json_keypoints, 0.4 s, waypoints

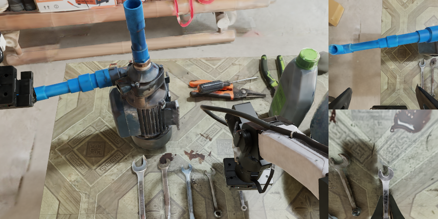R 194 -198 31, 6 -3 -100, -3 -100 3, 8. L 273 274 296, 43 -2 -90, 1 -100 3, 92. Camera -135 6 774, 61 -4 -79, -6 -100 0
{"right": {"points": [186.8, -194.6, 151.2, 194.2, -184.1, 31.1, 193.3, -211.7, 31.8]}, "left": {"points": [221.5, 276.2, 404.2, 274.3, 218.1, 297.6, 272.7, 329.9, 294.5]}}

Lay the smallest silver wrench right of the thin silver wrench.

{"right": {"points": [181.8, -192.3, 135.1, 186.9, -183.1, 15.1, 186.8, -203.1, 15.3]}, "left": {"points": [221.4, 276.2, 404.4, 274.3, 218.1, 297.8, 272.8, 329.9, 294.8]}}
